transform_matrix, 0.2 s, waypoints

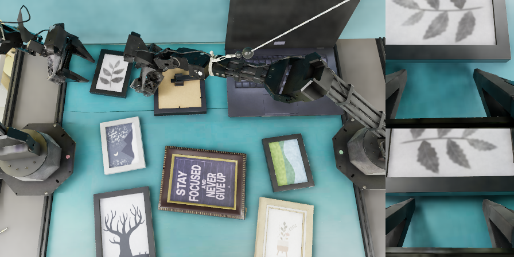R 262 210 14, 12 71 -69, 99 -17 -1, 65. L 283 355 21, -13 -73 -68, -99 17 2, 65. Camera -161 32 830, 29 0 -96, -2 -100 0
right matrix: 0.123 0.985 0.120 0.262 0.682 -0.171 0.711 0.210 0.720 -0.006 -0.693 0.014; gripper: 0.065
left matrix: -0.101 -0.986 -0.133 0.283 -0.668 0.167 -0.726 0.355 0.738 0.015 -0.675 0.021; gripper: 0.065

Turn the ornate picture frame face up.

right matrix: 0.125 0.985 0.117 0.262 0.686 -0.171 0.707 0.203 0.717 -0.008 -0.697 0.039
left matrix: -0.102 -0.986 -0.132 0.284 -0.658 0.167 -0.735 0.358 0.746 0.012 -0.665 0.045
